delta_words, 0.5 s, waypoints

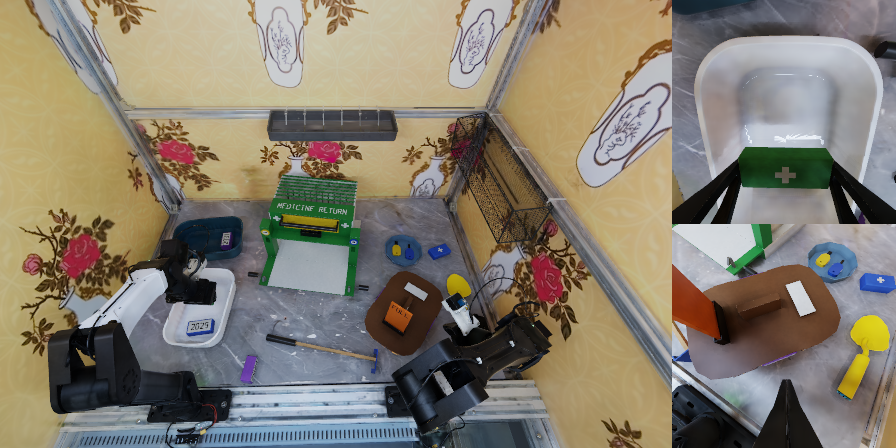R 305 774 285, -35 75 56, 84 -1 54, 0. L -403 813 391, 0 98 21, 100 1 -4, 81. Camera 895, 1 77 64, 100 -1 0

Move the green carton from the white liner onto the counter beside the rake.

R right 0 L right 102 up 39 near 11 tipnear 1 ccw 2 close 3
